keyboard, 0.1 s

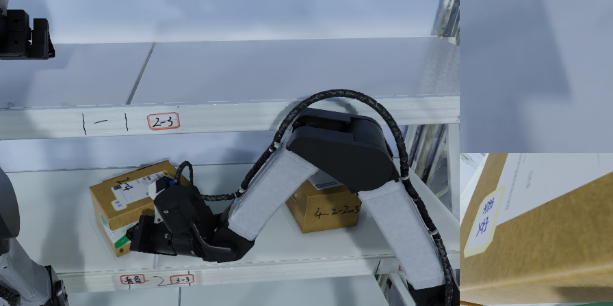R -199 512 541, -80 36 47, 58 65 49, 0. L -348 162 600, -6 55 83, 100 1 7, 93. Camera 573, 0 51 86, 100 0 0

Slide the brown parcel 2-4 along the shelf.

R> a14 f1 w12 i1 e2 j2
